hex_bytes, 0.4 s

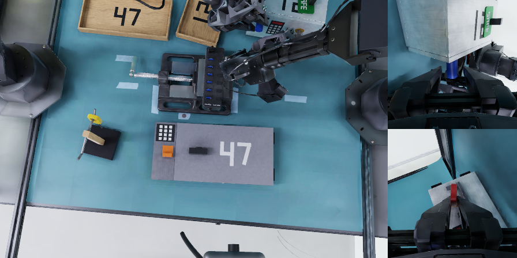R 261 712 376, 83 26 50, -36 93 12, 7. L 164 683 401, 77 63 -3, 62 -77 -13, 35. Camera 790, 1 98 20, 100 -1 0

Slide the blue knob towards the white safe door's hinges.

800800800800800800FFF8008008008008008008C9
